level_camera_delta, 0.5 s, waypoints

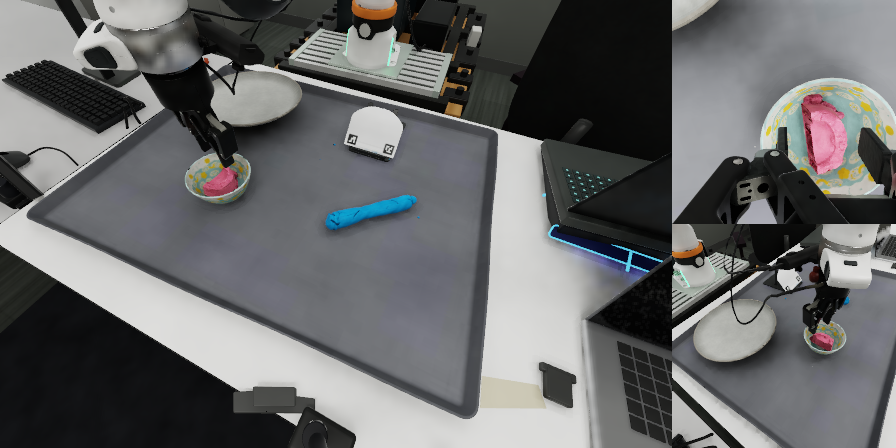R -207 330 373, -1 100 9, 77 7 -64, 56. Camera 416, 2 83 56, 100 -2 0

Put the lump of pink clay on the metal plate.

R493506490493495495499
